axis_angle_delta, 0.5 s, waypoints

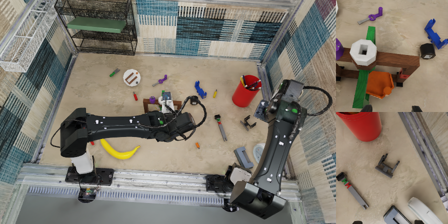R 219 -396 264, 47 -22 -85, -42 -91 0, 46. L 245 -31 186, 80 -5 -59, 5 -99 15, 35. Camera -184 -28 946, 49 1 -87, 6 -100 2

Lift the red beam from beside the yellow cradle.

right rotation: 0.36 0.84 0.40 0.1; gripper: 4.6
left position: 4.1 9.7 4.3; rotation: 0.16 0.44 0.88 10.6; gripper: 3.6
